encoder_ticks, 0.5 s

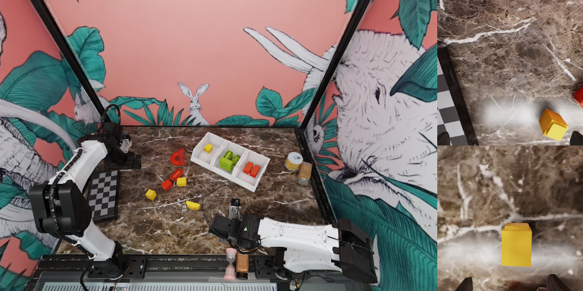R joints 72 66 39 -48 18 71, 114 -114 82, 35 12 -93, 0 -99 -13, 55. L joints 3 96 82 -63 0 2, 358 324 152, 22 1 -98, 3 -100 0, 91. Camera -118 -61 887, 63 -1 -77, 0 -100 1
2868,2804,2488,1501,2253,2857,55,2086,3145,2984,1336,2048,2069,91

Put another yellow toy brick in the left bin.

2821,2947,2473,1583,2243,2819,56,2086,3145,2984,1336,2048,2069,91
